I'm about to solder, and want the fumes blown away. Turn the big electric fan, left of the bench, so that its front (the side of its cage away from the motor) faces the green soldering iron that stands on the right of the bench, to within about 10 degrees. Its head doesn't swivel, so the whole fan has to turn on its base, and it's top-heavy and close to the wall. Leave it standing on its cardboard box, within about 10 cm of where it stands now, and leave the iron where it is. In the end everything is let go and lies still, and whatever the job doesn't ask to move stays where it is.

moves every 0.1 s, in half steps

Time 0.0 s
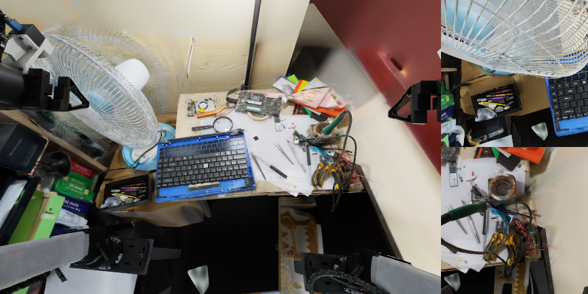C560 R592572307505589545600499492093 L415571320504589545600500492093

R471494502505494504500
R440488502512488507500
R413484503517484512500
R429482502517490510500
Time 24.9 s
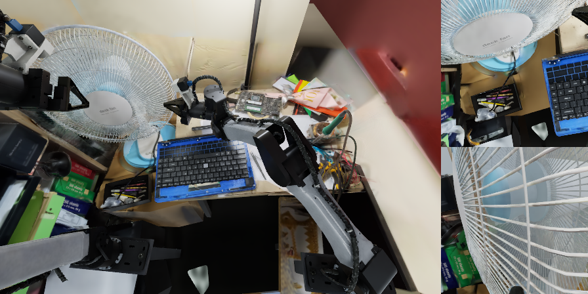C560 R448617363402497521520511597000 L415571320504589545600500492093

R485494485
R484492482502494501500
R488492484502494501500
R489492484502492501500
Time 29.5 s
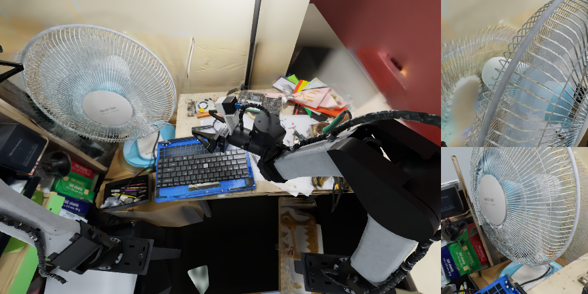C560 R483604333411500545545512589092 L374564352552544573577512437093

R523462503509508504500 L501498513511510490500
R520462504509508504500 L502502510507508488500
R515464505509508504500 L503502508505508489500
R513464506509508504500 L505502504503506488500
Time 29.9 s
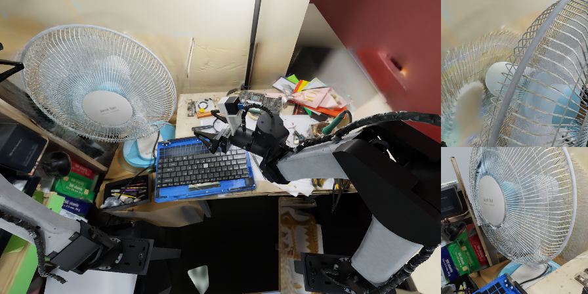C560 R485603332411500546546512588092 L372564354554541573575516436093

R512466507509506504500 L506498501503504488500
R510466507507506503500 L508498497503504488500
R510466507509506504500 L510498498503504488500
R508470506507504503500 L510498498501504487500
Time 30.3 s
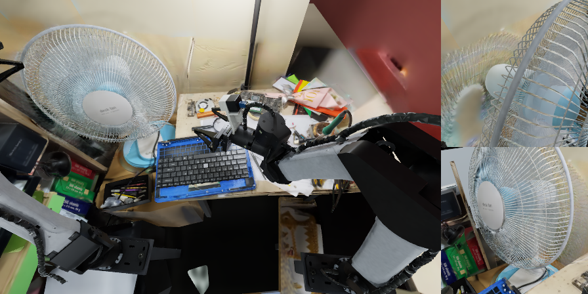C560 R485600332412497547547511588092 L373563355556540573574516435093

R507484505 L507500499500502489500
R503496503 L503502499499500493500
L500504500
L498504499
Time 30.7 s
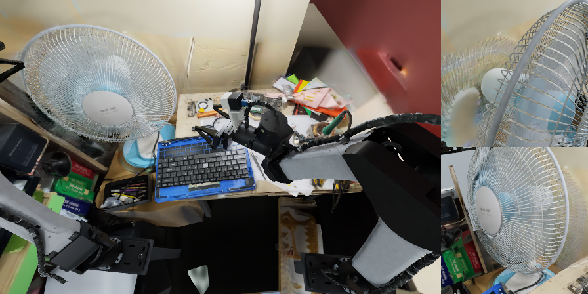C560 R486599333413496548548510587092 L374564354558538573574513434093

hold
hold
hold
L512508507496502498500
L525514513495506498500
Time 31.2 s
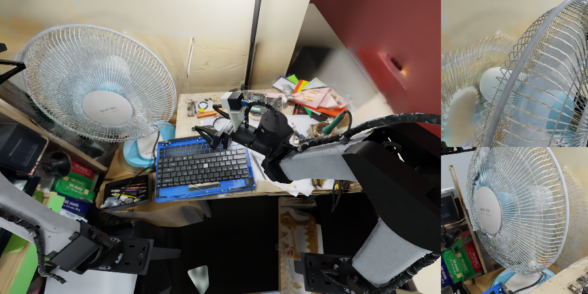C560 R486599333413496548548510587092 L374564354558538572574511434093

L540522522495510498500
L547524527495512498500
L545522526496510500500
L536512522497508503500
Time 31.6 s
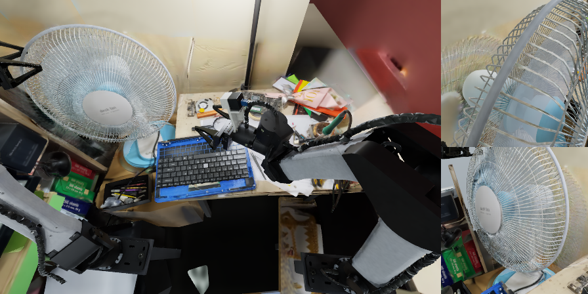C560 R486599333413497548548510587092 L380569358564538567571505430093

L526508520498506504500
L521500516500504504500
L520504515499504506500
L514504513
